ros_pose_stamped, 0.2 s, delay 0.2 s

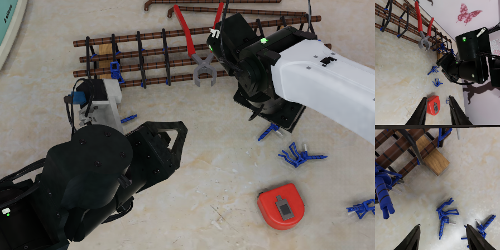R 377 -158 72, 32 -32 -89, -59 -80 8, 63. L 256 24 206, 72 -52 -46, 0 -66 75, 31. Camera 4 -2 710, 47 0 -88, -1 -100 -1
right_pose: {position: {x: 0.3773, y: -0.1584, z: 0.0718}, orientation: {x: 0.926, y: -0.295, z: 0.209, w: 0.108}}
right_gripper: {position: 0.0632}
left_pose: {position: {x: 0.2558, y: 0.0239, z: 0.2059}, orientation: {x: 0.839, y: 0.163, z: 0.356, w: 0.379}}
left_gripper: {position: 0.0312}

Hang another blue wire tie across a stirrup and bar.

right_pose: {position: {x: 0.3676, y: -0.1624, z: 0.0659}, orientation: {x: 0.911, y: -0.339, z: 0.188, w: 0.142}}
right_gripper: {position: 0.0636}
left_pose: {position: {x: 0.2559, y: 0.0240, z: 0.2060}, orientation: {x: 0.838, y: 0.163, z: 0.356, w: 0.379}}
left_gripper: {position: 0.0303}
